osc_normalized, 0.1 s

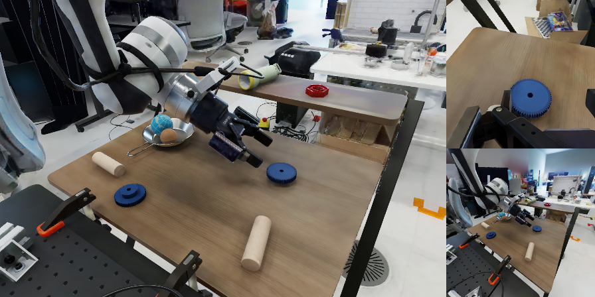R 616 -83 69, 23 -83 -51, -96 -29 5, 80. Camera 185 -321 401, 65 53 -55, 61 -79 -4

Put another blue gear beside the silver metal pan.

[0.000, -0.004, -0.017, -0.007, -0.007, -0.009, -0.86]
